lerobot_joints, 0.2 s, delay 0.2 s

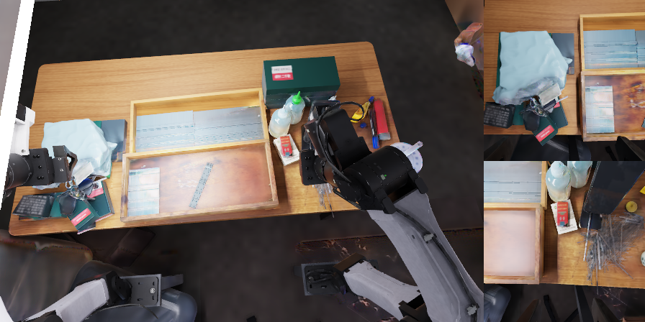R joints 26 73 86 -79 10 21, 253 -206 257, 43 3 -90, 6 -100 -1, 45. L joints 13 76 98 -83 7 11, 277 346 303, 49 0 -87, 1 -100 0, 92. Camera 55 -40 857, 33 -1 -94, -6 -100 -1
{"right_j1.pos": 25.9, "right_j2.pos": 73.1, "right_j3.pos": 86.3, "right_j4.pos": -78.8, "right_j5.pos": 9.8, "right_j6.pos": 20.7, "right_grip.pos": 49, "left_j1.pos": 12.6, "left_j2.pos": 75.7, "left_j3.pos": 98.3, "left_j4.pos": -83.1, "left_j5.pos": 6.6, "left_j6.pos": 10.6, "left_grip.pos": 100}

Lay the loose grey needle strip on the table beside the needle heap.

{"right_j1.pos": 54.4, "right_j2.pos": 92.7, "right_j3.pos": 92.7, "right_j4.pos": -78.2, "right_j5.pos": 27.1, "right_j6.pos": 65.5, "right_grip.pos": 48, "left_j1.pos": 12.6, "left_j2.pos": 75.7, "left_j3.pos": 98.3, "left_j4.pos": -83.1, "left_j5.pos": 6.6, "left_j6.pos": 10.6, "left_grip.pos": 100}
